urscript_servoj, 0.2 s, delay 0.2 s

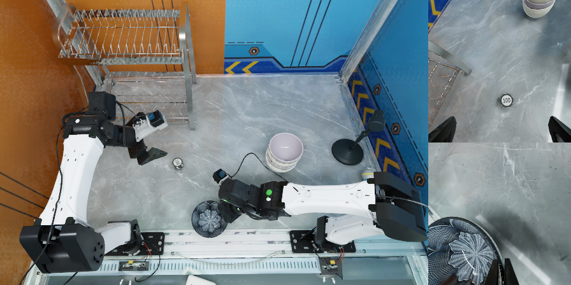R joints 74 80 43 -21 3 38, 100 17 69, 20 49 -85, 62 -74 -27, 7. L joints 2 70 69 -66 39 66, 259 206 225, 32 -63 -71, -93 -34 -13, 94. Camera -134 35 862, 51 0 -86, -1 -100 -1
servoj([1.3001, 1.3879, 0.7526, -0.3709, 0.0574, 0.6546]) # right
rq_move(237) # right
servoj([0.0295, 1.2175, 1.1975, -1.1487, 0.6858, 1.1560]) # left
rq_move(3) # left

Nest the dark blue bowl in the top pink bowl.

servoj([1.0289, 1.1586, 0.9714, -0.7896, -0.0615, 0.4654]) # right
rq_move(255) # right
rq_move(0) # left
